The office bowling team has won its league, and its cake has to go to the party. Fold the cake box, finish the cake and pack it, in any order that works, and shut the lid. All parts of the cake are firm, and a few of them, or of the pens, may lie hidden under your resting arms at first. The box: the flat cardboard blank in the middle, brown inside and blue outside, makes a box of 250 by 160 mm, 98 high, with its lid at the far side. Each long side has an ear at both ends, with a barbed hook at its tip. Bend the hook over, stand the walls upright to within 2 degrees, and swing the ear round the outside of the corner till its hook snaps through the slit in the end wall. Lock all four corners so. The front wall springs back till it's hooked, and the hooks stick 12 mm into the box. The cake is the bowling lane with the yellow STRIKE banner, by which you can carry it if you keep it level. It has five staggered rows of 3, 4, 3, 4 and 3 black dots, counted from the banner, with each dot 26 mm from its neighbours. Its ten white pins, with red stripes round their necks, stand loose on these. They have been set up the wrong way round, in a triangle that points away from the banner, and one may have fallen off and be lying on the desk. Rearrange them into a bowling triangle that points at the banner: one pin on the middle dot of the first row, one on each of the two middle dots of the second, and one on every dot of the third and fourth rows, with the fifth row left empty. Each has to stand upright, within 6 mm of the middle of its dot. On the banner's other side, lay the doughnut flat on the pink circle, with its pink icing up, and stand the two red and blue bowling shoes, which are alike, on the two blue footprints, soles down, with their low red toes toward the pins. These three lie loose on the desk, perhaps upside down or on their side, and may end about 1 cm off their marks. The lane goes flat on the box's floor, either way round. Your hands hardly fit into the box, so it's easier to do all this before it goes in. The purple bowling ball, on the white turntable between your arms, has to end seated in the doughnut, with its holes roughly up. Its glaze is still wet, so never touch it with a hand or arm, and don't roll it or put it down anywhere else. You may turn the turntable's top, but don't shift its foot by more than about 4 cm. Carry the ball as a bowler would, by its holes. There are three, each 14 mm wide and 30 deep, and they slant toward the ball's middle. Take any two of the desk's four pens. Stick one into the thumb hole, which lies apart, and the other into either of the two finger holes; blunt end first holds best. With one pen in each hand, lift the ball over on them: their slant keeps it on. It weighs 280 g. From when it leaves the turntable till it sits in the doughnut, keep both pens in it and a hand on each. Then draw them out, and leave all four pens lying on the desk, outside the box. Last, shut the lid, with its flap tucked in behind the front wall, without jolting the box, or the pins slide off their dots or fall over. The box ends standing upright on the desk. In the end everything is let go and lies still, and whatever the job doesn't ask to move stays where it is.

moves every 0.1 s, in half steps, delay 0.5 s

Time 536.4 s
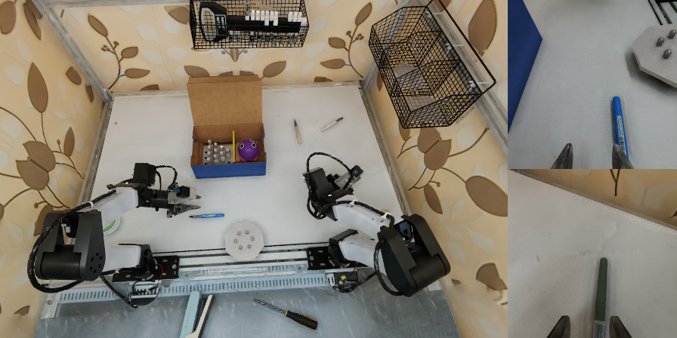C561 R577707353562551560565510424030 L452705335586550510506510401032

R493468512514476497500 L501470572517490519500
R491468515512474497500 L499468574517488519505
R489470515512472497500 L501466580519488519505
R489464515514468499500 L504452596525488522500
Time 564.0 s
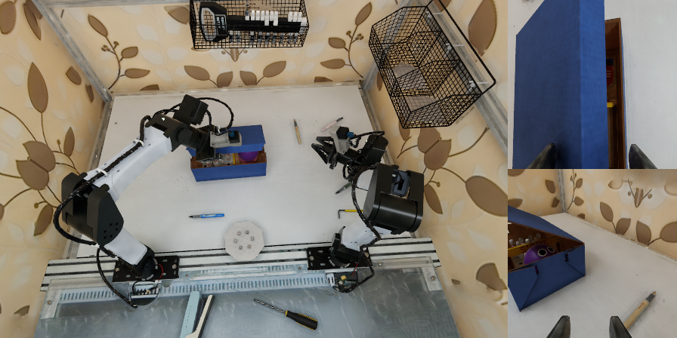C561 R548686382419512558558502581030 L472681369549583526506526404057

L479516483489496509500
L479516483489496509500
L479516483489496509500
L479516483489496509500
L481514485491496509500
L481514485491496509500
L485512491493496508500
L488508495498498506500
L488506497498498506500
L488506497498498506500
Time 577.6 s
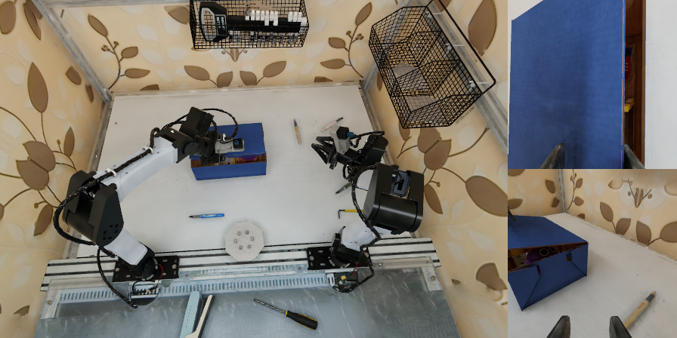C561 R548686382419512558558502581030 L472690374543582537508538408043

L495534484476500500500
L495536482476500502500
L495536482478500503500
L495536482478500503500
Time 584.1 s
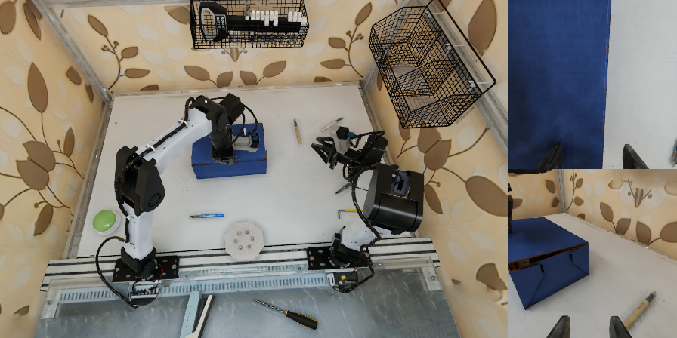C561 R548686382419512558558502581030 L475693368511599503509502400047

L500502494
L498502494
L498502494
L500502494
L500502494
L498500496
L498502494
L498504494
L500510494
L500514494
L500516494
L500516494
L500516494
L501516492
L501514492
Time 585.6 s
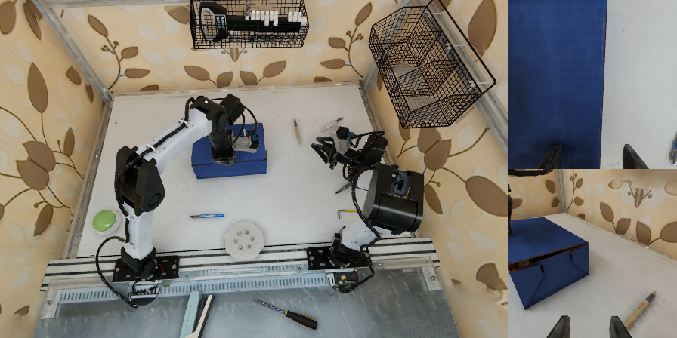C561 R548686382419512558558502581030 L475693368510599503509502400047

L501512492
L501512492
L501512492
L501512492
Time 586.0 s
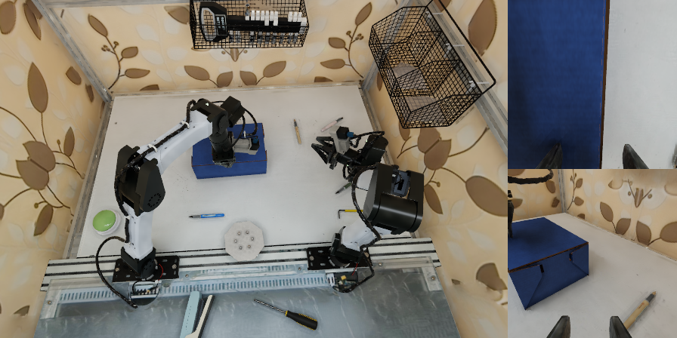C561 R548686382419512558558502581030 L475696368510599503509502400047

L501512492
L501512492
L501512492
L501504492
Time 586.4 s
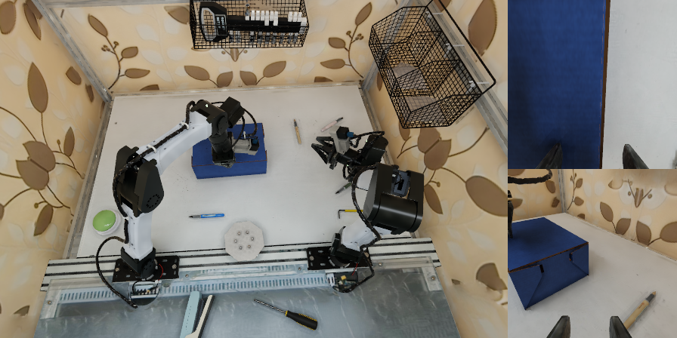C561 R548686382419512558558502581030 L475696368511599504509503400047

L499496492
L501490492
L501482492
L501468488500500496500
L505454492507500490500
L508442495515500485500
L511428493519500481500
L514432503519500481500
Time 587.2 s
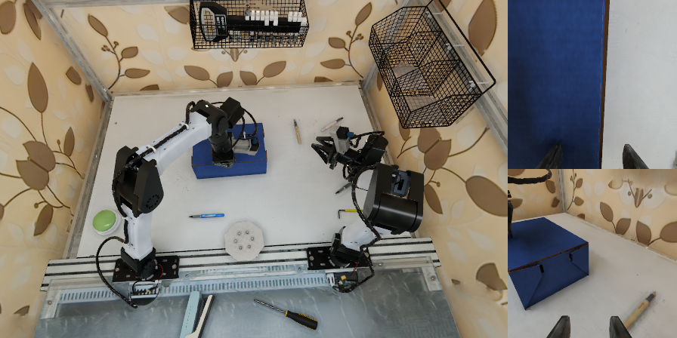C561 R548686382419512558558502581030 L474696367510599503509502400047

L519442515519500481500
L519460519515500485500
L519468521513500487500
L519468521513500487500
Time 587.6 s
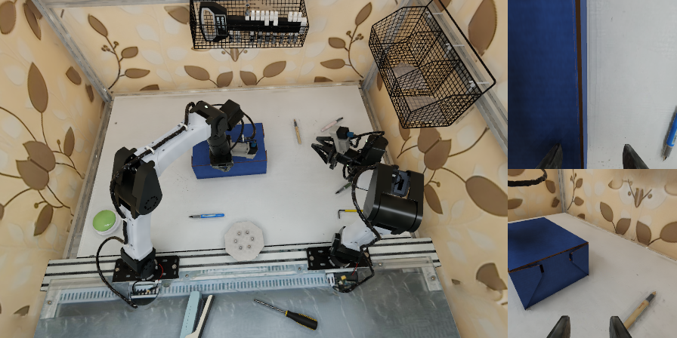C561 R548686382419512558558502581030 L472695363508600500509499400047

L519468521513500487500
L519468521513500487500
L519468521513500487500
L517468521513500487500
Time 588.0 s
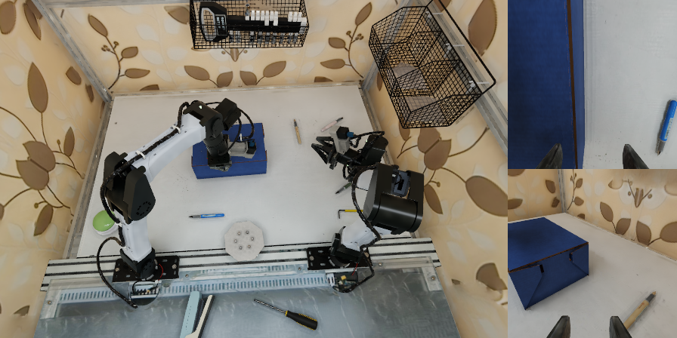C561 R548686382419512558558502581030 L472690362510599503509502400047

L515470519513500489500
L511472517511500491500
L509478515509500493500
L507480513508500495500
L507480513508500495500
L507482513508500495500
L507482513508500495500
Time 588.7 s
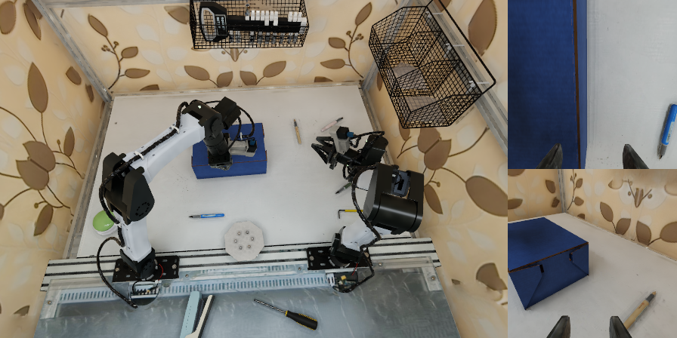C561 R548686382419512558558502581030 L474689362513599505509504400047

L505482512506500494500
L505482510506500496500
L505482510506500496500
L505482510506500496500
L505484510506500496500
L505484510506500496500
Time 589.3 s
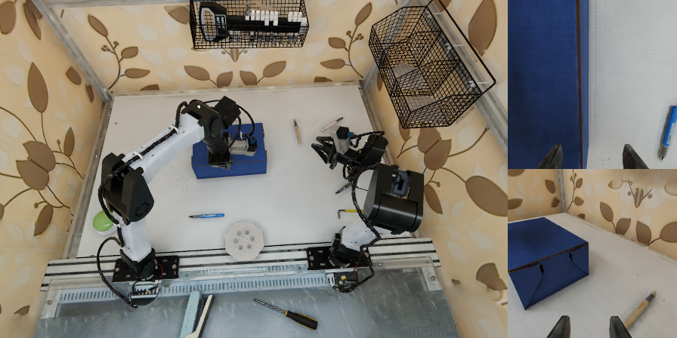C561 R548686382419512558558502581030 L474689363514599506509504400047

L503486508506500496500
L503488508
L503488508
L503488508
L503488508
L503488508
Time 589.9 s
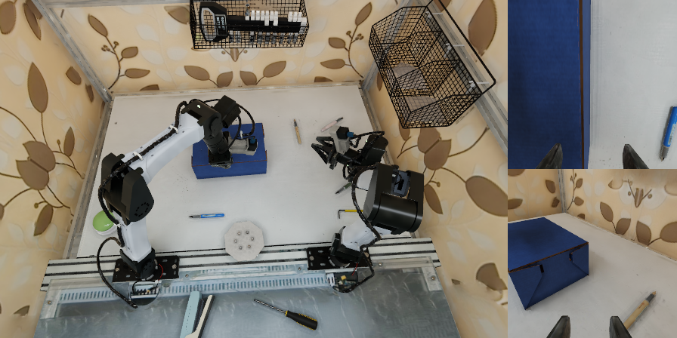C561 R548686382419512558558502581030 L474688363515599506509505401047

L501488508
L502490506
L502494504
L500498504
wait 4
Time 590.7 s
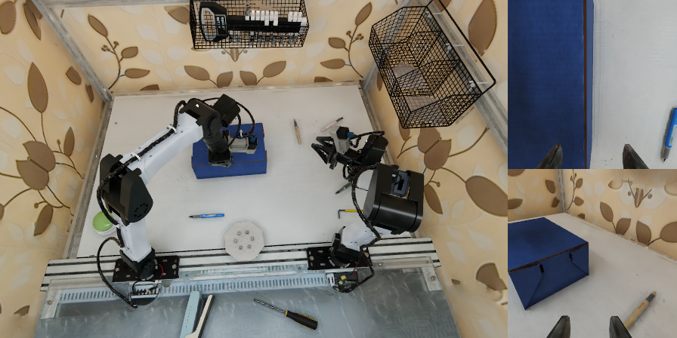C561 R548686382419512558558502581030 L475687364516598508509507401047

hold
L492498499
L484498495
L459496485506500502507
L436498474508500505507
L412502466507500509509
L408502468509502511506
L423508477507502511500
L423512477507502511506
L421514475507502513505
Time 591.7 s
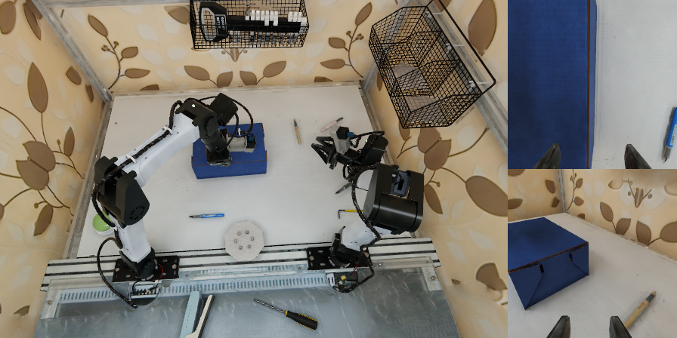C561 R548686382419512558558502581030 L473684363517598511510509401052

L425516475505502512500
L423512475507504513505
L420512473507504511505
L426518473505504512500
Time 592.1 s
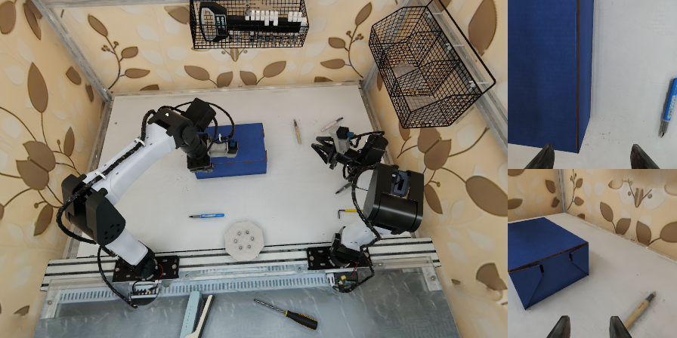C561 R548686382419512558558502581030 L460681358516597517511515402061

L424514473505504512506
L429514475503504512506
L430518473501504512500
L451520479499504510500
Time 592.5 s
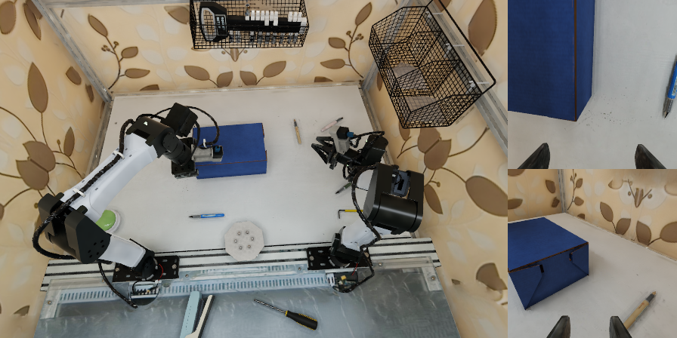C561 R548686382419512558558502581030 L449679354514596523511521403067

L459524479497504510500
L463526480495504510500
L459526481493502510500
L465524482493502510500
